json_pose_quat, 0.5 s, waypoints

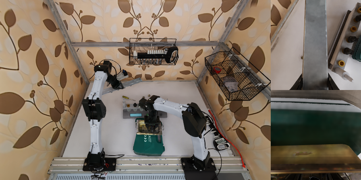R 212 -29 75, -28 1 -96, -4 -100 0, 40. L 482 186 223, 22 -52 -82, -91 -42 3, 38. Camera -144 71 879, 67 1 -75, 0 -100 -1
{"right": {"position": [0.212, -0.029, 0.075], "rotation": [0.003, -0.990, 0.017, 0.139], "gripper": 0.040}, "left": {"position": [0.482, 0.186, 0.223], "rotation": [0.170, 0.806, -0.512, 0.243], "gripper": 0.038}}

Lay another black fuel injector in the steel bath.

{"right": {"position": [0.212, -0.031, 0.132], "rotation": [0.002, -0.990, 0.023, 0.141], "gripper": 0.041}, "left": {"rotation": [0.170, 0.807, -0.511, 0.243], "gripper": 0.000}}
